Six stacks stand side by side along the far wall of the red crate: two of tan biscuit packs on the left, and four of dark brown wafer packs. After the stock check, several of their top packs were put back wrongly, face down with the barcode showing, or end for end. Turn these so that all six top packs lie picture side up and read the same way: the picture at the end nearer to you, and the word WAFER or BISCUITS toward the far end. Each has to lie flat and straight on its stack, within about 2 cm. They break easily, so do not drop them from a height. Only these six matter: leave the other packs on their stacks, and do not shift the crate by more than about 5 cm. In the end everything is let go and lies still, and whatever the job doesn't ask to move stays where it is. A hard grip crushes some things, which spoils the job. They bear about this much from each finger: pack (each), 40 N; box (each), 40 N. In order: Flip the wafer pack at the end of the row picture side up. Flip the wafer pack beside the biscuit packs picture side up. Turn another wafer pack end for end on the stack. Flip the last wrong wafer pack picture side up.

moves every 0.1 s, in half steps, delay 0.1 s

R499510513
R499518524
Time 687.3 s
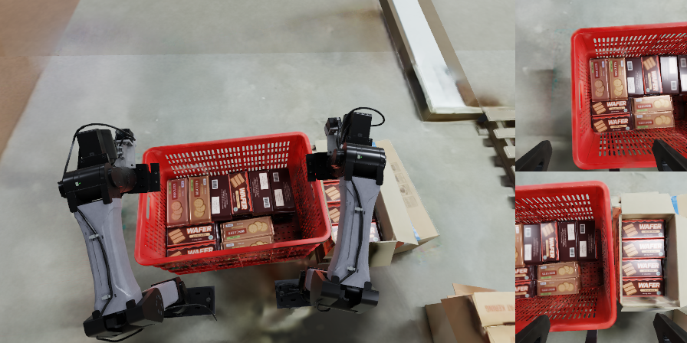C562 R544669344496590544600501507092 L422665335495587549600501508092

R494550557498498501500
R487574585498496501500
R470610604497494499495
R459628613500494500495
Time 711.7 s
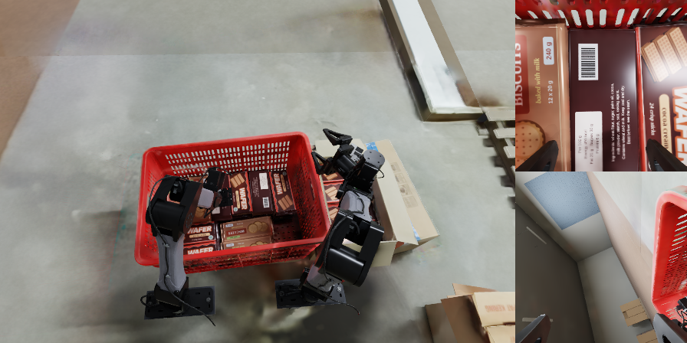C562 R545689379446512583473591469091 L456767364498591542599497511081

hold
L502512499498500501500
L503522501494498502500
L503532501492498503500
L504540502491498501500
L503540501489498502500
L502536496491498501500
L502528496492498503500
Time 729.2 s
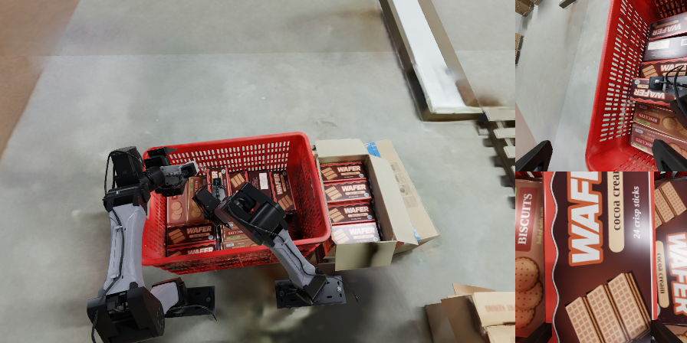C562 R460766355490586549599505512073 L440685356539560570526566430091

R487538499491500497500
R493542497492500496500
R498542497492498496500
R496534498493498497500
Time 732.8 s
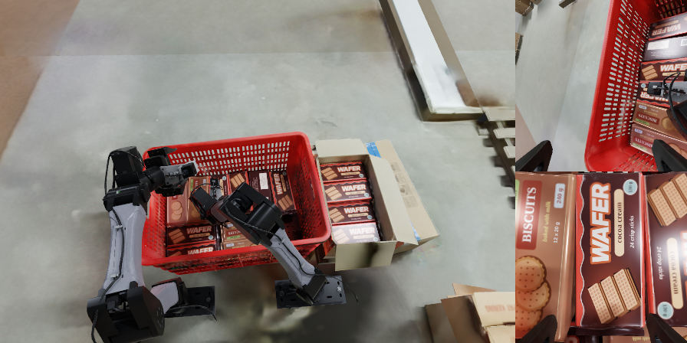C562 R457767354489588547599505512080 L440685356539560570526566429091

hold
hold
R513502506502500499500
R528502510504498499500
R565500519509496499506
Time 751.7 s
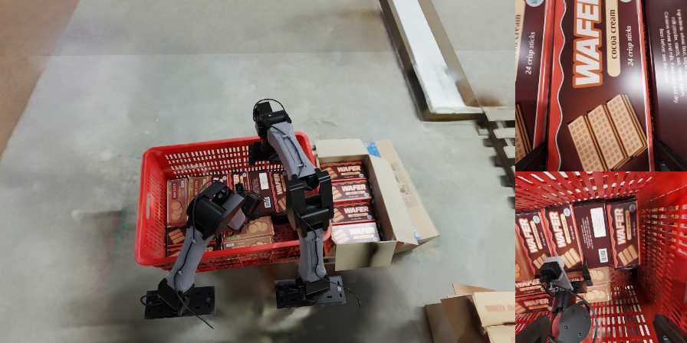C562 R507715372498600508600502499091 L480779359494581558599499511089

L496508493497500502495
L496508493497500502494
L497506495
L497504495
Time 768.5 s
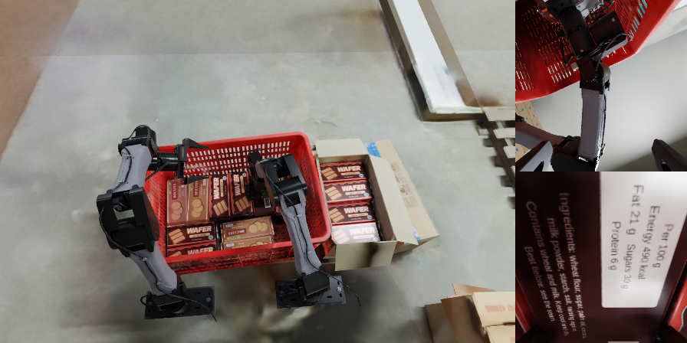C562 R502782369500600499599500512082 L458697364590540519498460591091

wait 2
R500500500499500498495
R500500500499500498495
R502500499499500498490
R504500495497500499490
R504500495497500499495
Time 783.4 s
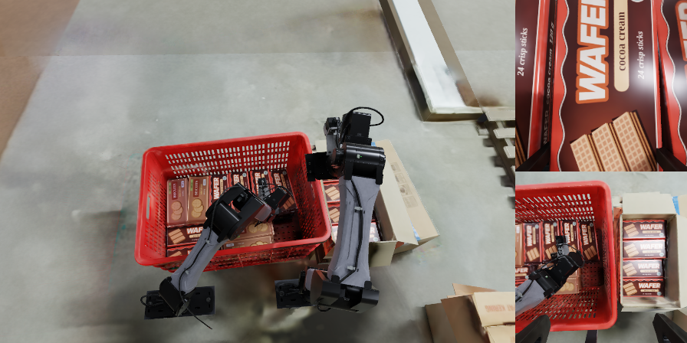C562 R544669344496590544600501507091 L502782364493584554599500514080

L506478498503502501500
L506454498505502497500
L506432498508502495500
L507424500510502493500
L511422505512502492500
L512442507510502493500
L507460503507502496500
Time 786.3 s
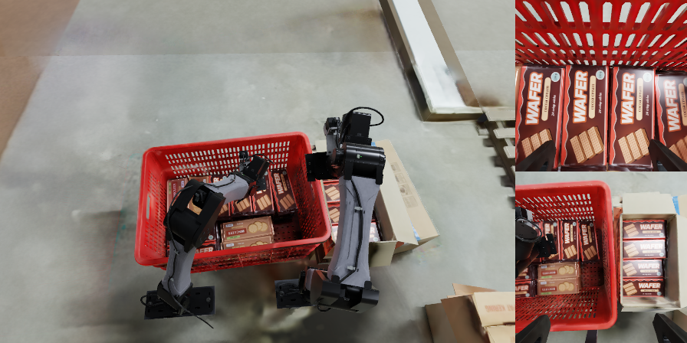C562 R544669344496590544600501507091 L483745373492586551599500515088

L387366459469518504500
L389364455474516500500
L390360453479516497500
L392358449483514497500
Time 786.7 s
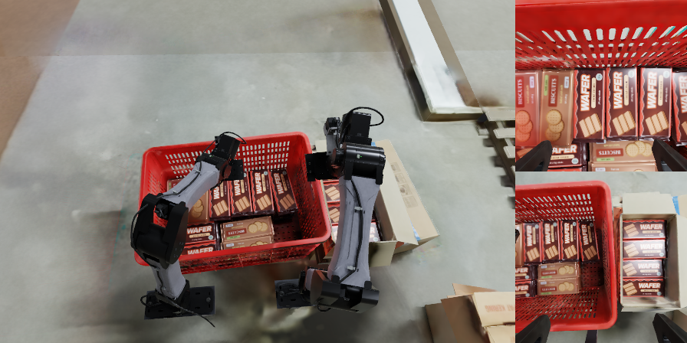C562 R544669344496590544600501507091 L464723370493590543599503511091

L393358446488514496500
L396358437494512494500
L399360430497510495500
L405362417501510497500
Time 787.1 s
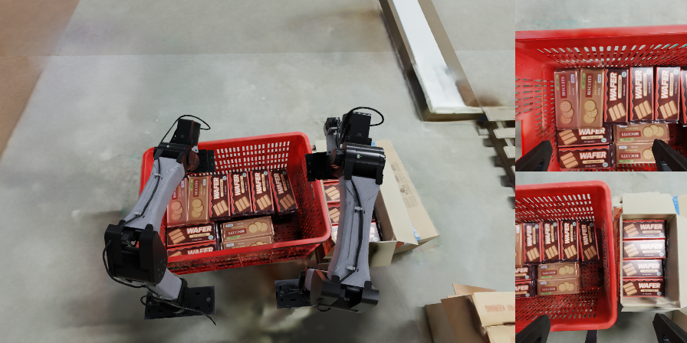C562 R544669344496590544600501507091 L444700364493590543599502511091

L413362411505510497500
L427372397505510497500
L439380389506510498500
L463404393503512498500
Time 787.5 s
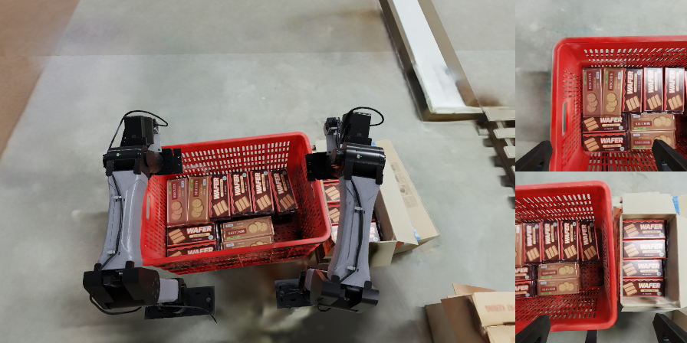C562 R544669344496590544600501507091 L426678352492588548599502513091

L482424399501512497500
L498452425498512497500
L507468445497512495500
L512482471497510495500
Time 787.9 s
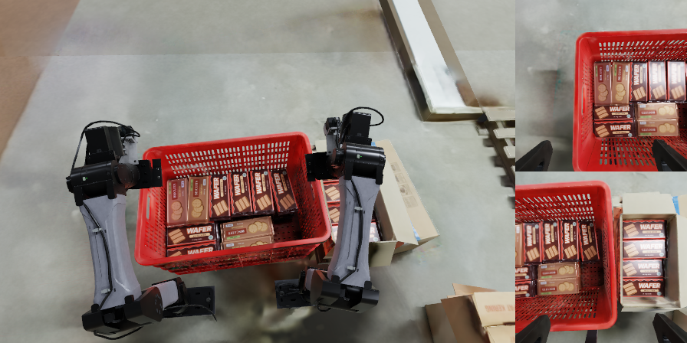C562 R544669344496590544600501507091 L421667337491586550599504512091

L510486486499508496500
L511486495502506496500
L509484499504506495500
L507484500506504494500
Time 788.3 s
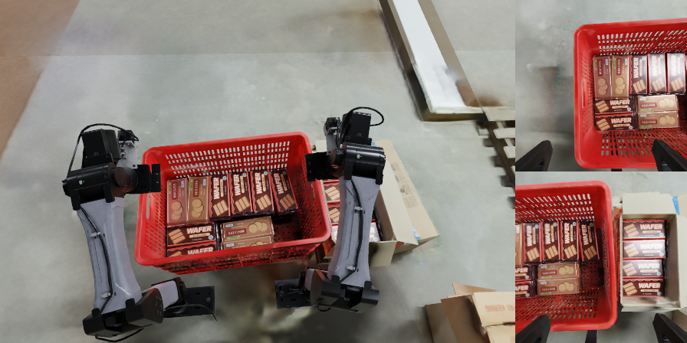C562 R544669344496590544600501507091 L421667335492588547599504510091

L508484502506504494500
L507486503505504497500
L506490501
L503496501
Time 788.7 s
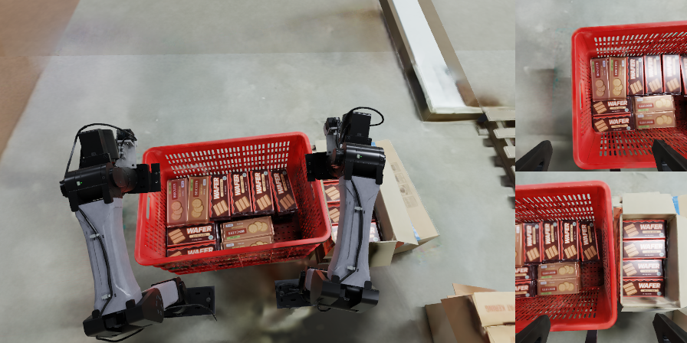C562 R544669344496590544600501507091 L422665335494587549600502508091

hold
hold
hold
hold
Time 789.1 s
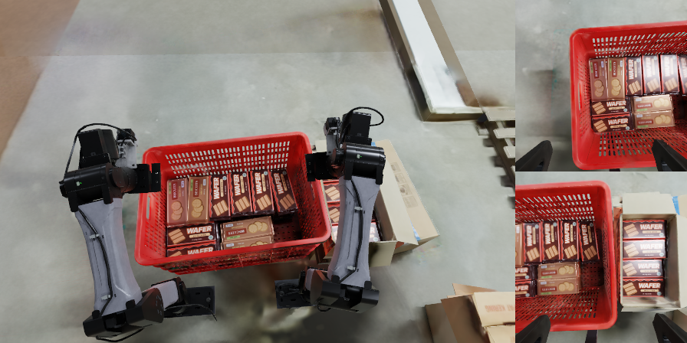C562 R544669344496590544600501507091 L422665335495587549600502507091

hold
hold
hold
hold
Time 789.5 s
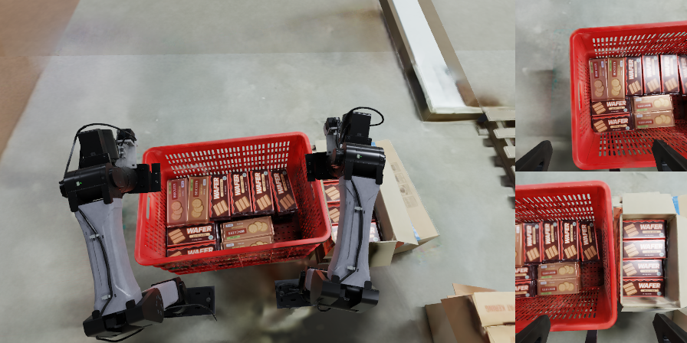C562 R544669344496590544600501507091 L422665335495587549600502507091

hold
hold
hold
hold
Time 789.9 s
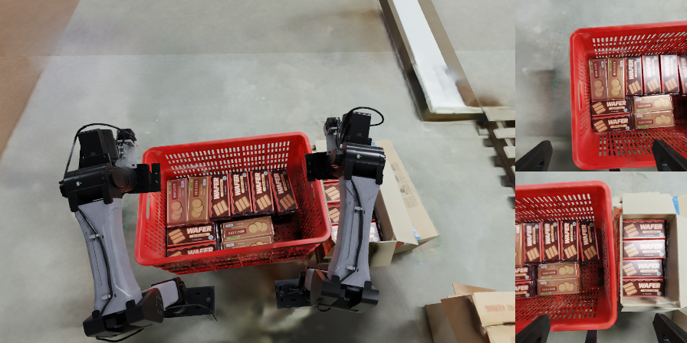C562 R544669344496590544600501507091 L422665335495587549600502507091

hold
hold
hold
hold
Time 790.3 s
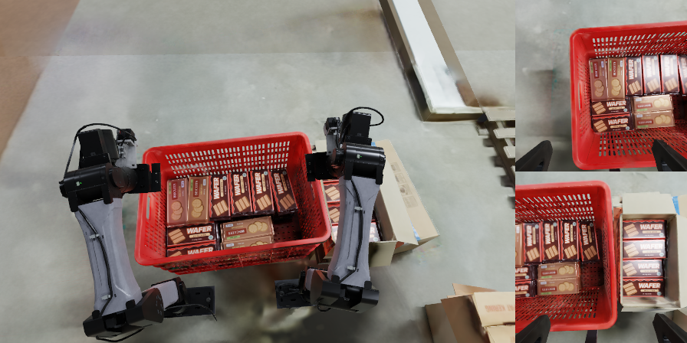C562 R544669344496590544600501507091 L422665335495587549600502507091

done
